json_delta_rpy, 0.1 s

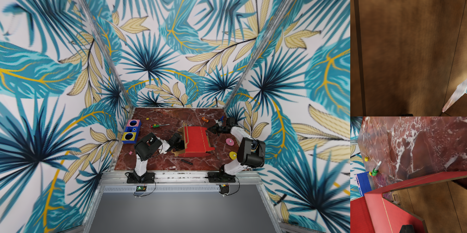R 357 -254 134, 41 71 -57, -29 -49 -82, 0. L 240 -56 13, 11 -78 -61, 8 -61 79, 0. Camera -105 62 890, 63 -2 -78, -1 -100 2

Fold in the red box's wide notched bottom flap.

{"right": {"position": {"x": 0.2, "y": 5.6, "z": -8.3}}}
